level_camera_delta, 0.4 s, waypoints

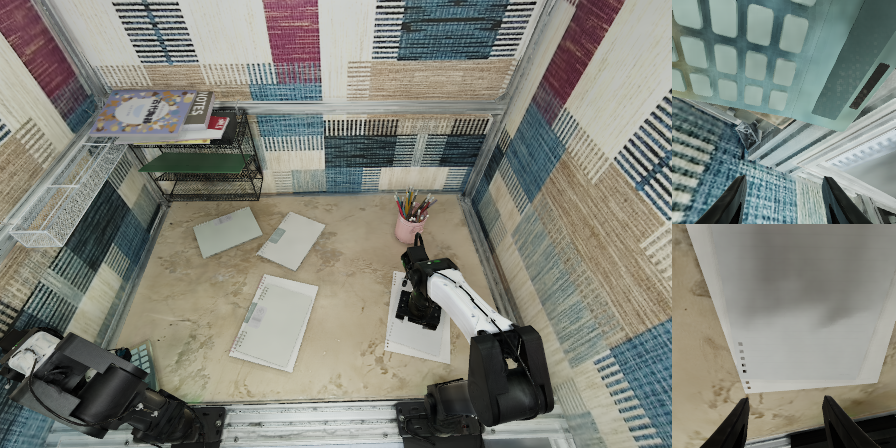R 202 825 333, 1 100 -2, 95 -1 -32, 55. L -596 835 156, -19 96 -20, 67 -1 -74, 55. Camera 905, 0 78 63, 100 0 0

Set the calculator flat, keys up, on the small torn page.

R500500500500500500499 L503546500501497500491
